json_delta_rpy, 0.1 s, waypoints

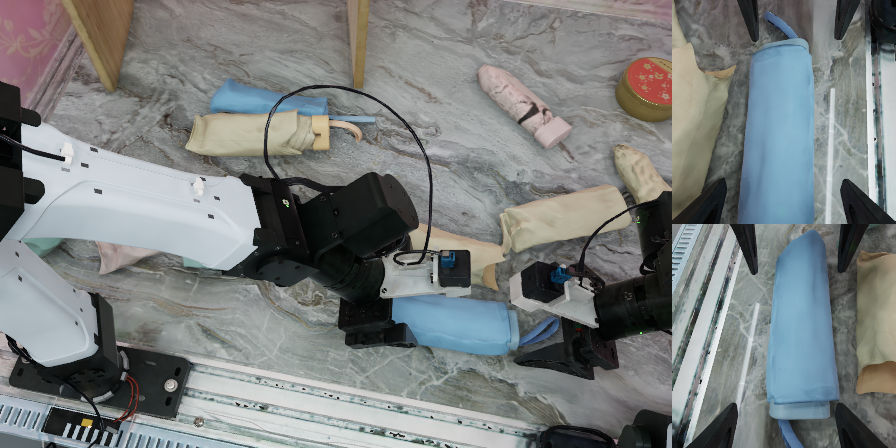R 132 -172 54, -11 70 -71, 99 9 -6, 68. L 130 -38 61, 6 -61 -79, -100 -10 1, 77. Camera -120 4 706, 47 9 -88, 19 -98 1

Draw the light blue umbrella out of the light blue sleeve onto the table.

{"right": {"position": {"x": 10.3, "y": 1.0, "z": -14.6}, "rotation": {"roll": 0.0, "pitch": -3.0, "yaw": 0.0}, "grip": 0.72}, "left": {"position": {"x": 3.7, "y": -5.7, "z": -18.2}, "rotation": {"roll": -0.4, "pitch": -0.9, "yaw": -0.2}}}
